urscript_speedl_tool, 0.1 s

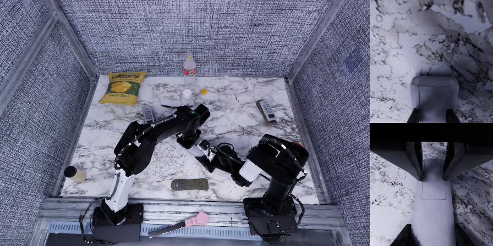R 53 868 345, -68 51 53, 61 0 79, 44. L -1 851 388, 0 100 -1, 62 1 78, 25. Camera 882, -2 86 51, 100 3 0

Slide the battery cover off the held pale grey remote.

speedl(in_tool([-0.043, 0.001, -0.001, 0.01, -0.13, 0.03]), a=5) # right
rq_move(199) # right
speedl(in_tool([0.022, 0.023, -0.054, -0.15, 0.03, -0.03]), a=5) # left
rq_move(195) # left
